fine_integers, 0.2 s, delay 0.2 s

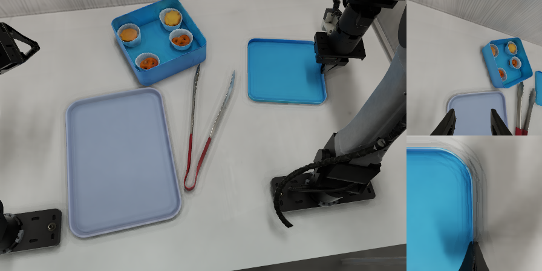R 283 -406 18, 0 1 -100, -20 -98 0, 2. L 274 209 196, 62 -29 -72, 2 -92 39, 42. Camera -100 -52 597, 40 -6 -92, -14 -99 0
28344,-40595,1838,-31213,3116,56,165,27404,20912,19622,26047,2194,9065,4242

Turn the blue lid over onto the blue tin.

28268,-40334,7610,-31265,3137,167,0,23580,14565,19947,23465,3867,8085,4105
